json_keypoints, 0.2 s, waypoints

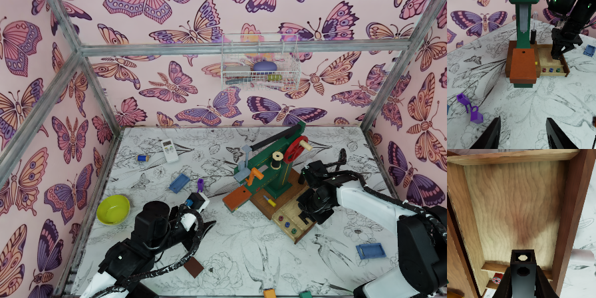R 285 -200 57, 18 7 -98, -76 -62 -18, 22. L 202 127 212, 58 -69 -44, -77 -64 -1, 50. Camera -108 70 880, 64 1 -77, 0 -100 -2
{"right": {"points": [264.0, -207.8, 174.7, 301.2, -186.8, 60.6, 269.3, -212.7, 53.1]}, "left": {"points": [132.6, 209.4, 265.3, 175.1, 104.8, 211.7, 228.5, 149.5, 212.2]}}

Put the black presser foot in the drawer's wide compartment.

{"right": {"points": [264.1, -207.7, 174.8, 297.4, -190.0, 59.9, 274.7, -208.5, 54.4]}, "left": {"points": [132.6, 209.3, 265.3, 174.9, 104.6, 211.8, 228.8, 149.5, 212.4]}}
